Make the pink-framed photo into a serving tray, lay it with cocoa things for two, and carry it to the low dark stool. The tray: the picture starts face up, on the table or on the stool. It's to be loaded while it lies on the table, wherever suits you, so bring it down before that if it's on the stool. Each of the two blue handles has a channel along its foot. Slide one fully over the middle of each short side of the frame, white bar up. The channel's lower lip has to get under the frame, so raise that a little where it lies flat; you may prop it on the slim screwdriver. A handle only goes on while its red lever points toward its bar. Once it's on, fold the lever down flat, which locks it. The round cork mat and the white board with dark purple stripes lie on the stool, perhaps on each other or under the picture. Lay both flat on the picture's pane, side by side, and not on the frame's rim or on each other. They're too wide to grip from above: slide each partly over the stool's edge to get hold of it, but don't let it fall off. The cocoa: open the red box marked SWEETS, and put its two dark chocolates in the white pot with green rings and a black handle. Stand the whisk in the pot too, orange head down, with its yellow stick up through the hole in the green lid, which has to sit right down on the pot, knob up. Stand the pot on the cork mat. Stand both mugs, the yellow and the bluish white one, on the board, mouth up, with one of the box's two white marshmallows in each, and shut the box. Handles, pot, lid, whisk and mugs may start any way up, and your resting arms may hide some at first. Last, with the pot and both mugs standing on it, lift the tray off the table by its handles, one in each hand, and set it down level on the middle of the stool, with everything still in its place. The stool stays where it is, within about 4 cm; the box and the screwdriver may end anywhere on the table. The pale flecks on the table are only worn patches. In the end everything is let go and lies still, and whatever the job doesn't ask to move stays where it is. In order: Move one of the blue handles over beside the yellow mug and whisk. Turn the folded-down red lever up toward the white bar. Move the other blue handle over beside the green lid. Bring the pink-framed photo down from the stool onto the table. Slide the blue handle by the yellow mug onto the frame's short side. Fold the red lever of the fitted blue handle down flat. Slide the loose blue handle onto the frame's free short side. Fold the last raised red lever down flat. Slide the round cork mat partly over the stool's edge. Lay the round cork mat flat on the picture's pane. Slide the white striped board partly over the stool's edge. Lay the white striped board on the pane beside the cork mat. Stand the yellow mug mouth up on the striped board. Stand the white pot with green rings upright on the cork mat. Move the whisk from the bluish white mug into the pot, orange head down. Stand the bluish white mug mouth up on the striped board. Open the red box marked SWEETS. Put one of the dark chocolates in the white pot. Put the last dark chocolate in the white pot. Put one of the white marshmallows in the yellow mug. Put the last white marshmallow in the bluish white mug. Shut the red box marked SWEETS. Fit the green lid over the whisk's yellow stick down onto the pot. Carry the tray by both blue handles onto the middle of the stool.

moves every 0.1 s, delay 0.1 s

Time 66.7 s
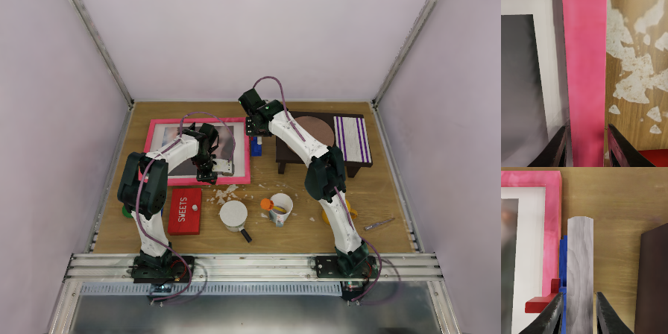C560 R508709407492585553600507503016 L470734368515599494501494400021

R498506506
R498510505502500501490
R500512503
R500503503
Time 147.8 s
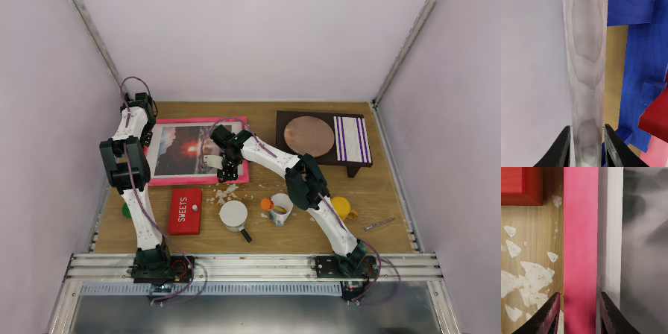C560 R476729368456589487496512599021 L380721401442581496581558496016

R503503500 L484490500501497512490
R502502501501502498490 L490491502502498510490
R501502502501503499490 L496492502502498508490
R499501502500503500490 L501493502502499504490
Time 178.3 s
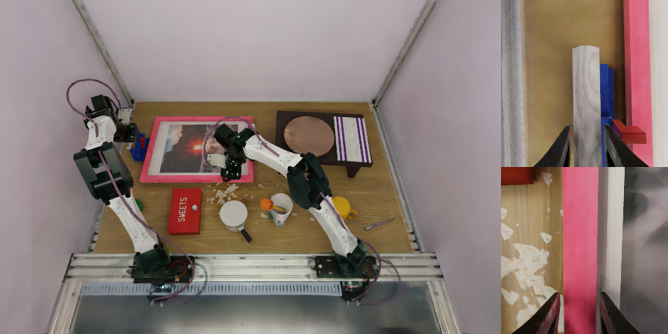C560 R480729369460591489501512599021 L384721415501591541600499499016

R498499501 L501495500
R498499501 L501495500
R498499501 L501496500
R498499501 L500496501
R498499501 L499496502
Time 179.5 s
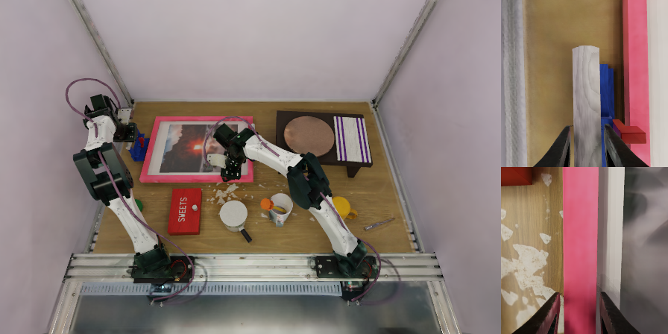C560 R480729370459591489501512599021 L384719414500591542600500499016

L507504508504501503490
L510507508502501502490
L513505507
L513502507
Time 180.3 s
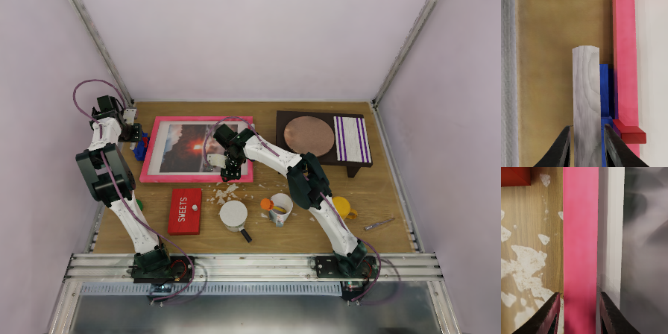C560 R480730370459591489501512599021 L387720415498590543600503499016

R501495498 L510501506
R501492499497500500490 L510501506
R500491500 L510501506
R500490501 L510501506
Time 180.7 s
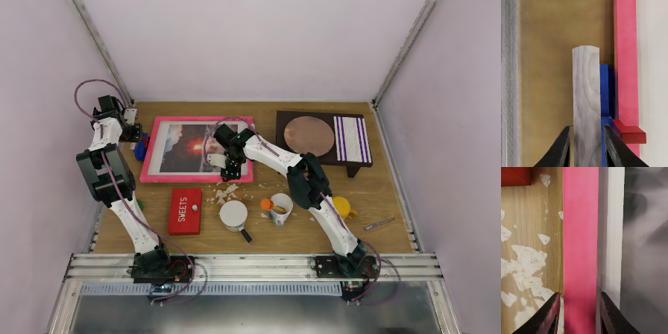C560 R480729370460591489501512599021 L387720415497590543600504500016

R499492501 L509501505
R498495500 L508502504
R496497501499499502490 L506501503
R495497502500499502490 L504500502
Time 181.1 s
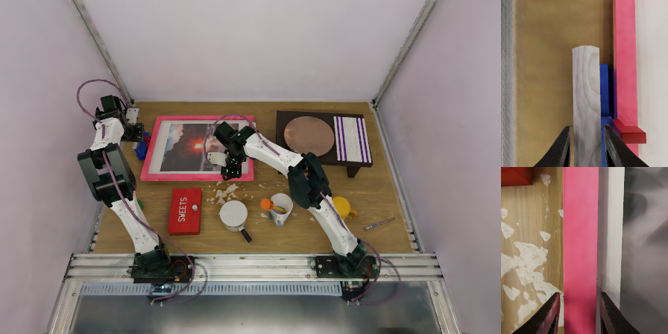C560 R481728370460591489501513599021 L389720416497590544600504500016

R495500501501499502490 L503499502
R495503501502499502490 L503499502
R495506500502499502490 L503499502
R496508499503499501490 L503499502
R498508498 L503500501
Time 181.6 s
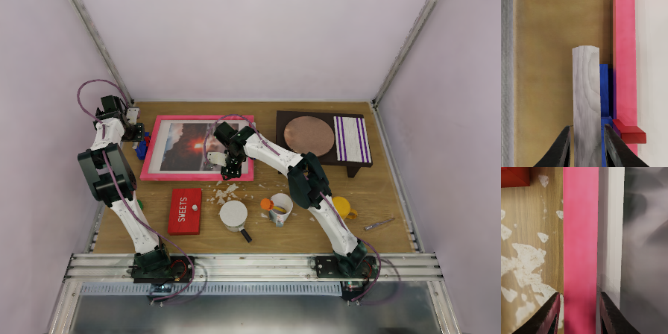C560 R480728371459591489501512599021 L389720416496589545600504500016

R500506497 L504500500
R501502496 L506500500
R502500495 L508501499499502497490
R502498494 L511501498499502497490
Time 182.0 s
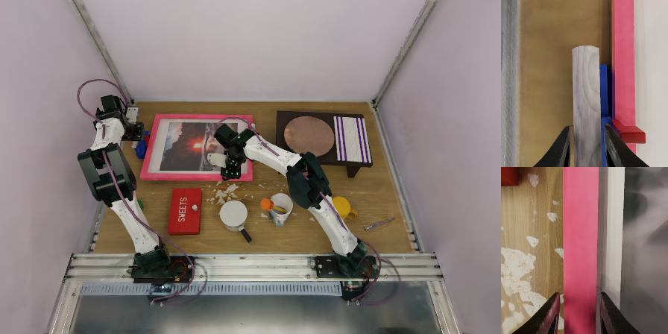C560 R480731372458590491501510600021 L388720417496589546600505500016

R502498494 L515501499500502497490
R502498494 L519501498500503496490
R502498494 L519500498500502496490
R502496494 L510496498
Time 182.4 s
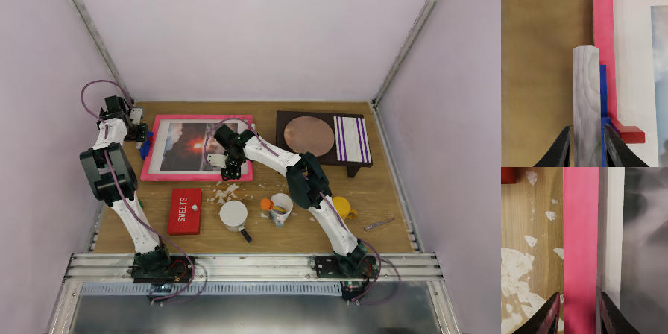C560 R480732372459591492501509600021 L394721417501589545600501496016

R502495494 L506496498
R501496495 L504496498501499500490
R501496496 L504496499
R500497497 L503496499
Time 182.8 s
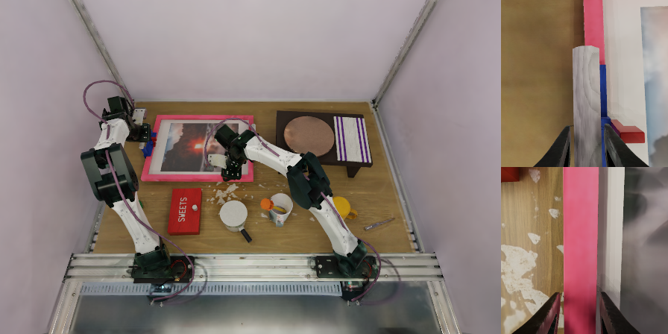C560 R481731371459591492501510599021 L396721416502589545600499496016

R500498498 L502496499
R499499499 L502495500
R498499501502499501490 L501495501502499501490
R498501501 L501495501503499501490
R497503501504499501490 L501496500504499501490
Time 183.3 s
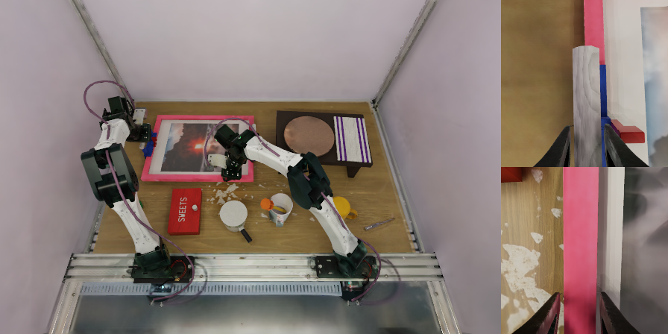C560 R481731370459591491502510599021 L396721416503589545600499496016

R497505500504499500490 L500497500504500501490
R497507500504499500490 L499498500504500501490
R497507501504499500490 L499499501503500501490
R497507501503499500490 L499499501
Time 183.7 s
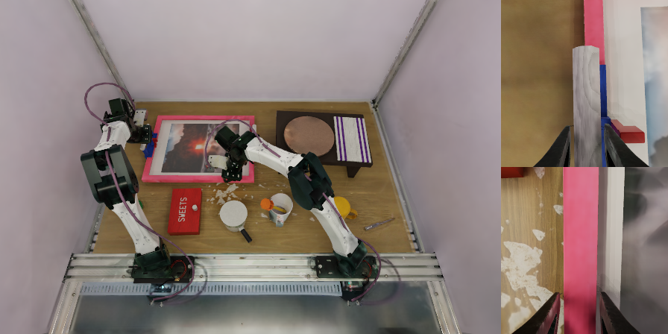C560 R481731370459591493502509600021 L397722415502588547600499497016

R497505501 L499498501
R497505501 L499498501
R497505501 L499498501
R497505501 L499498501
R497504501 L499498501
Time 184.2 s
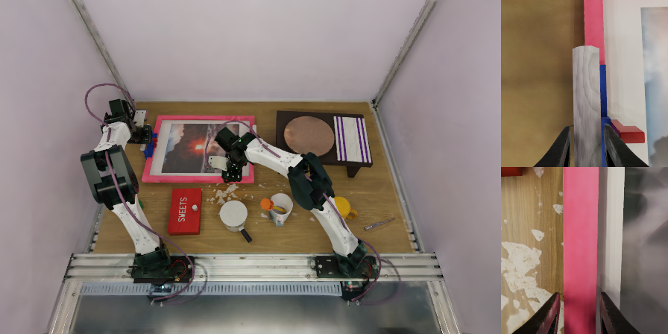C560 R481732370459591493502508600021 L397722415502588548600500497016

R497503501 L499498501
R497503501 L499498502
R497502501 L499499502
R497502501 L498498502
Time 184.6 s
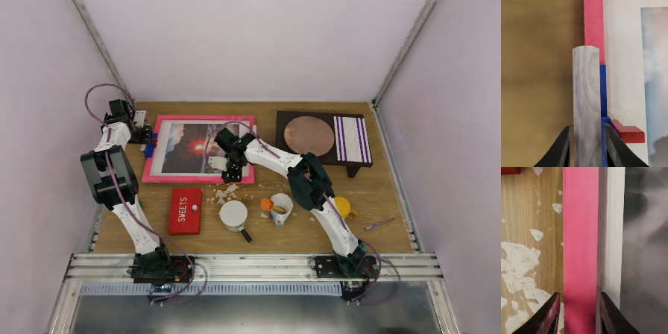C560 R481732370460591494502507600021 L397722415502588548600500497016

R497501501 L499499502
R497501501 L499499502
R498501501 L499499502
R498501501 L499499502
R498501501 L499499501
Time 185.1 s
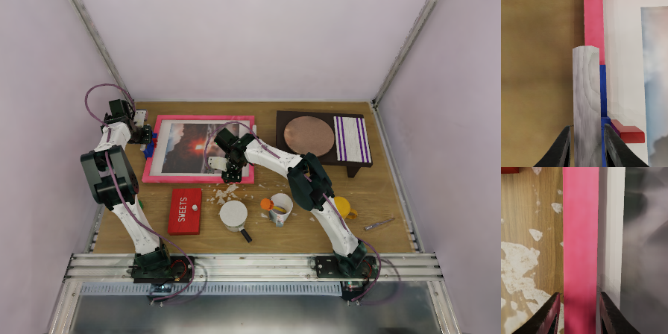C560 R481732370460592495502507600021 L397722415502588548600500497016

R498501501
R498500501
R498501501
R498500501
R498500501
R498500501
R498500501
R498500501 L499498502502500500490
R498500501 L498497503
L498497503
L498497503
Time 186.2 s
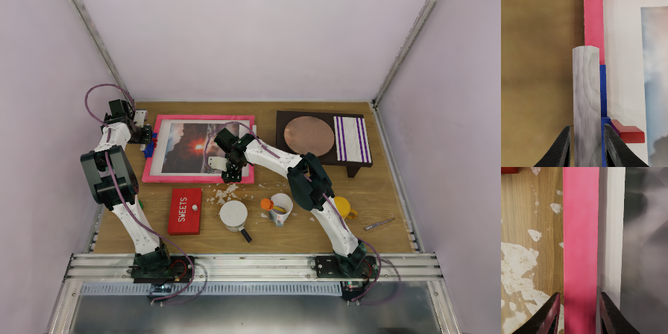C560 R481733370460592495502506600021 L397722415502587548600500497016

L499497503
L499497503
L499497503502501500519
L499498503502501500519
L500498503502501500517
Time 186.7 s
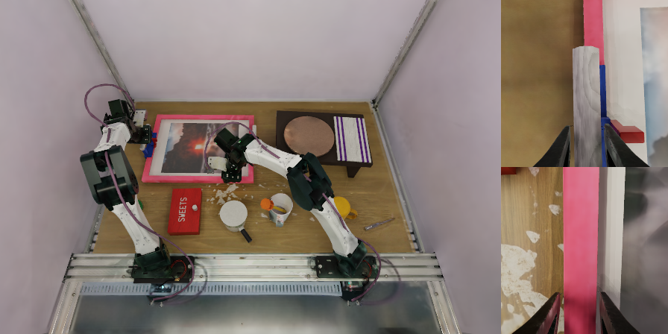C560 R481733370460591495501506600021 L397721416503586550600499496024

L495504497498499502500
L495508494496498502500
L495509493495498502500
L495509493495498502500
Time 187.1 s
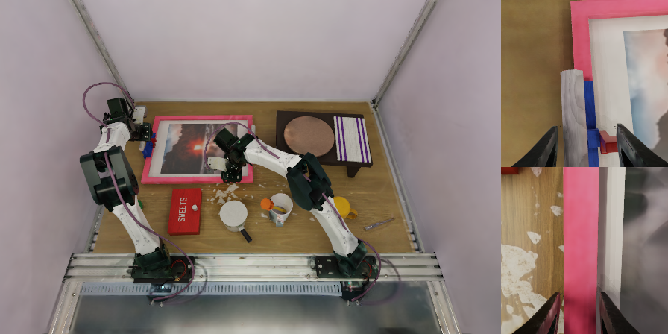C560 R480733370460591494500506600021 L398718418504584554600498495033

R501498499 L495509494495498502500
R501498499 L496509494496499502500
R501497500500502500514 L497507492496499501500
R502496500 L498505491496499501500
R504496499499502499516 L499499489496499500500
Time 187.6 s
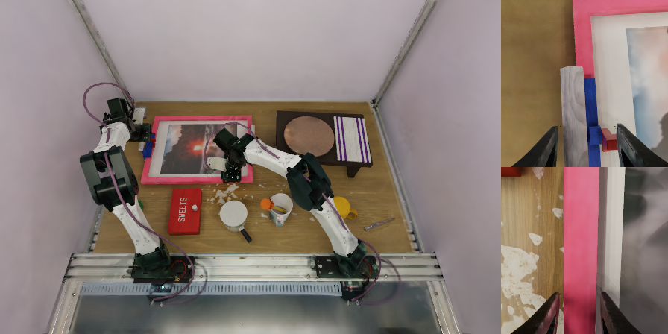C560 R478732371457590496498504600027 L397719417503585552600500495033

R517504492494505494505 L499494486497499500500
R529505488490506490509 L499486485
R533501485489507488507 L499477485
R538490486489507489505 L499477487500498499500
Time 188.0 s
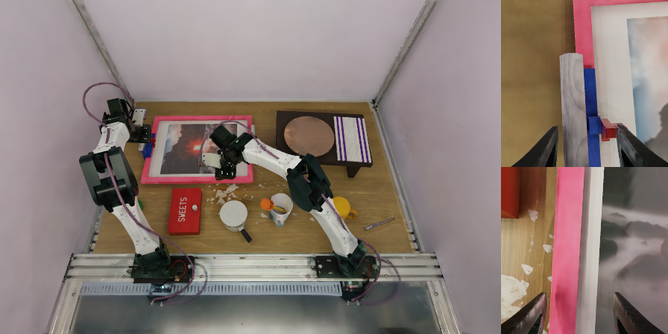C560 R473727373451587500494497600041 L397718415502587550600500495033

R543482486489508488500 L499479490500497499500
R544486485488508488500 L497483494500490498500
R543493486488508488500 L496485496500482497500
R542508486487508487500 L499480499501471497491
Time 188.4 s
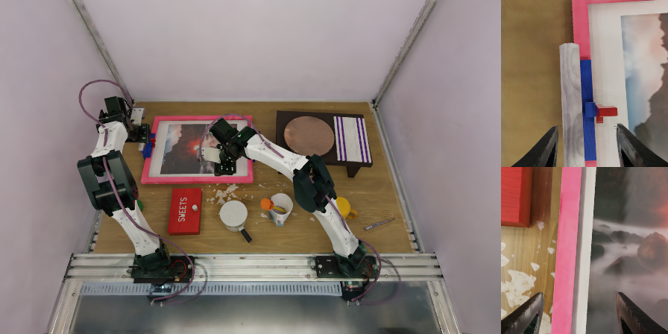C560 R473715373447585502493493599044 L397715411501588548600499500033

R542521486485509485500 L502473501503462497491
R540526487485509485500 L509467505505455497487
R539526487485509485500 L512465506506451496492
R538526488486509486500 L510471506507447496488
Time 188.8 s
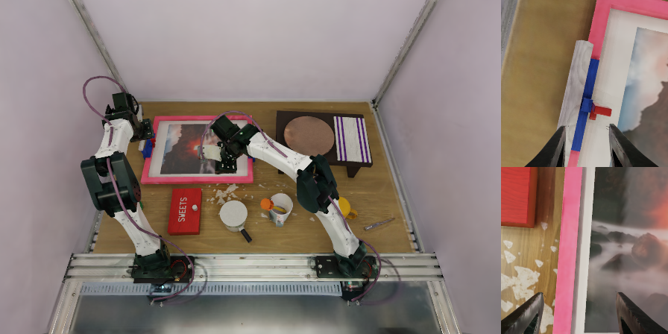C560 R474714373448585502493493599044 L400709412488588547595497531018

R538525488486509486500 L506478503506444496493
R536525488487508486500 L505493502505443495493
R531522486488507487500 L506508502503443495500
R523517485490504489500 L506528501500444495500
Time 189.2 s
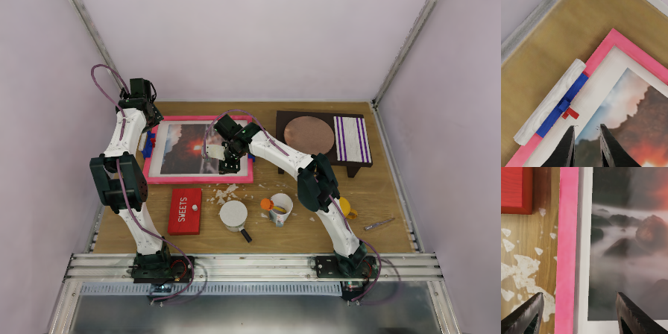C560 R479716373452587500497498600044 L403699414473585546575489565009

R515512487493502492500 L507539498498445496500
R510508490496501494500 L507539500499450497500
R506505494498500496500 L507535501500455498500
R503503497 L503526501501465500493
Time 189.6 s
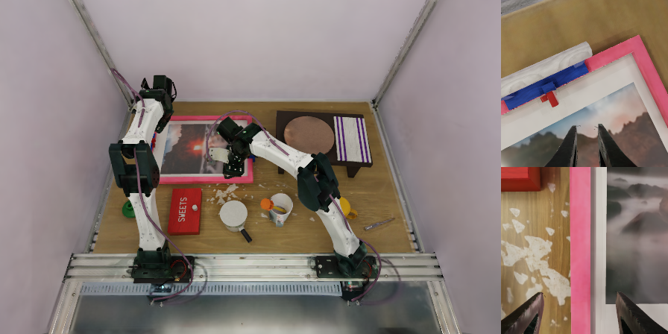C560 R483719370458591495501506600044 L407708416461587531538485591007

L500518500501473501493
R498499501 L497513495500482503500
R497498501 L495509495499489504500
R497498501 L496508494498493504500
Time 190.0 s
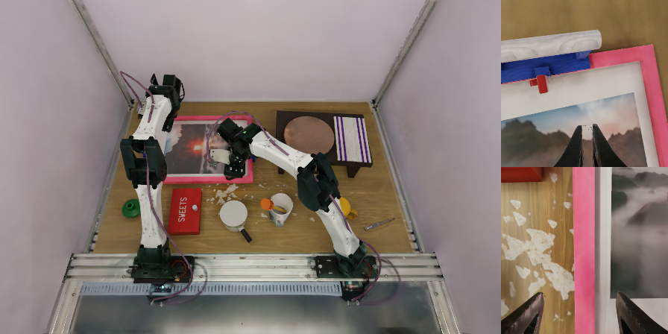C560 R484720369460591494501507600044 L409712418458587524516481597000

R498498502 L496508495497495504500
R498498502 L497509496497496504500
R498498502 L497508497497497504500
R497498502 L497508498497498503500
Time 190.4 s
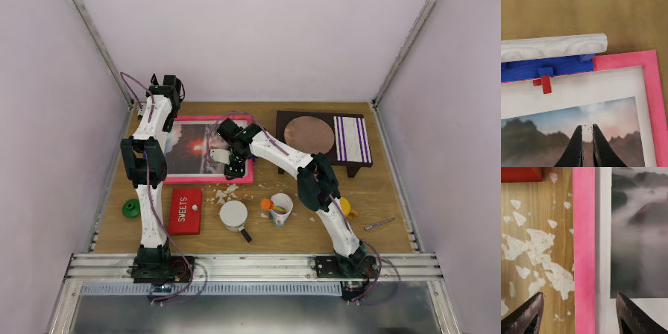C560 R484720369460591494501507600044 L408712417456587523513481597000

R497498502 L498507498497499502500
R498498502 L498503499
R498498502
R498499502 L500498500
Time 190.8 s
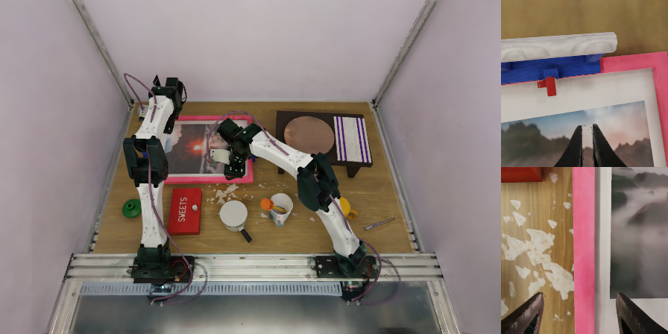C560 R484720369460591495501506600044 L408714416454586520512484598000

R498499501
R498499501
hold
hold
hold
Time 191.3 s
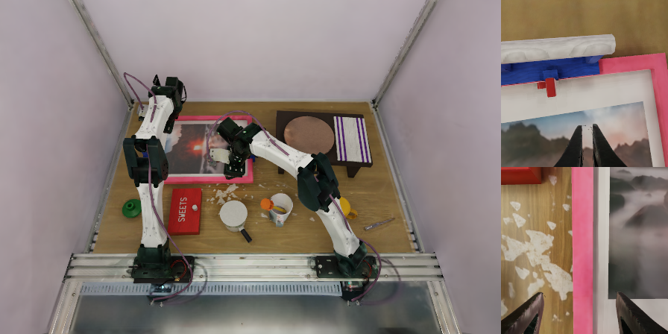C560 R484719370459591495501506600044 L407714416453586520512484598000

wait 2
L498501503502501500500
L496503507503501500500
L490511506
L484515506503501500500
L478523502501501500500
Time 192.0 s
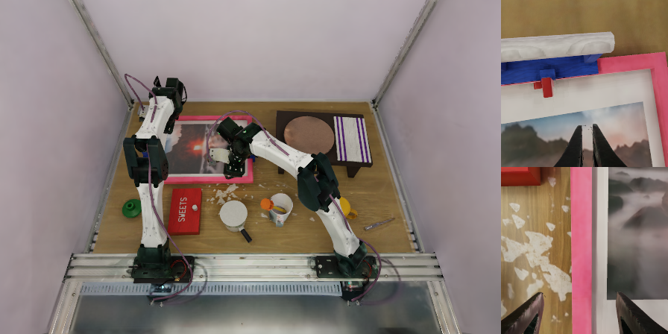C560 R484719370459591495501505600044 L407716417453586520512483598000

L473524500
L475516503503500500500
L480509505504500499500
L488498509505501499500
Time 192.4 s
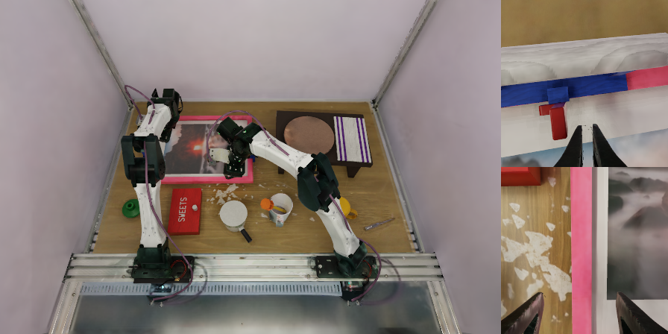C560 R484719370459591495501505600044 L401727414453587516512488599000

L493497507504501499500
L496498504503501499500
L497499502
L498499501
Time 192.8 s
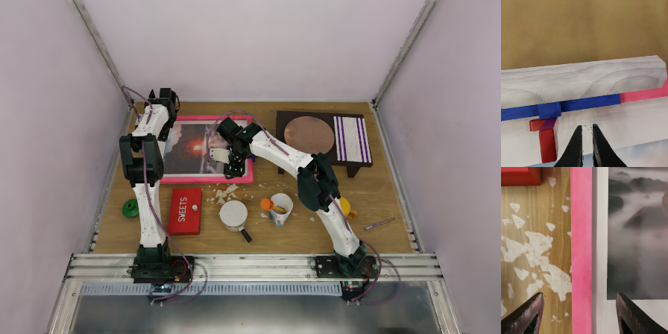C560 R484719370459591495501505600044 L399727416452586518511485598000

L498498501
L498495500
L498492499
L498489495
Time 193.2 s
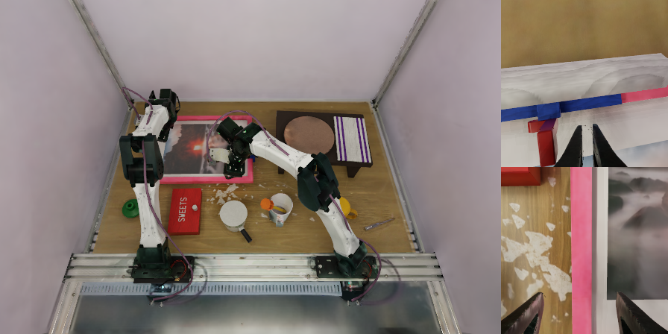C560 R484719370459591495501505600044 L399728416452586518512486598000

L498485492503501499500
L499482489504501499500
L499478488505501499500
L499479488505500499500
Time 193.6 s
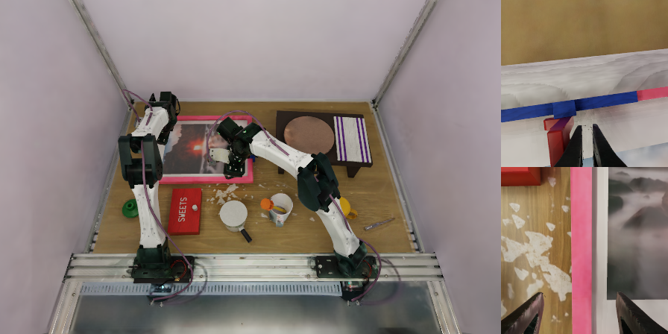C560 R484719370459591495501505600044 L399728413452586517512487598000

L499483488505500499500
L500489487504500499500
L500494486504500499500
L500497486503500499500
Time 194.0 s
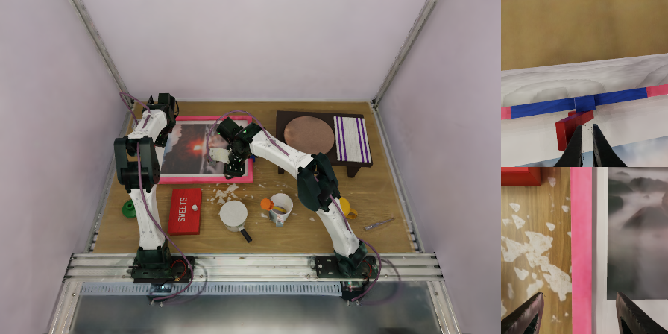C560 R484719370459591495501505600044 L399726408452586519512486598000

L500499488504500499500
L501503489502500498500
L502507489
L502507492500500497500
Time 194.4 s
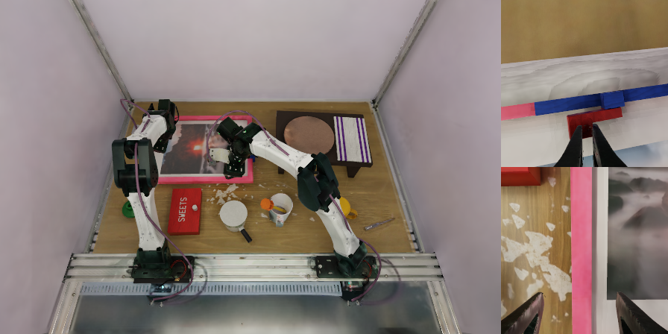C560 R484719370459591495501505600044 L400729404452586518512486598000

L503507493499500497500
L502508494497500497500
L503509493496500496500
L502509493496500496500
L503509494497500496500
L503509494497500496500
L503509494496500496500
L503509494496500496500
L503509494497500496500
L503508494497500497500
L503508494497500497500
L503508494497500497500
L503508494497500497500
L503508494497500497500
L503508494497500498500
L503508494496501498500
L503507494497501498500
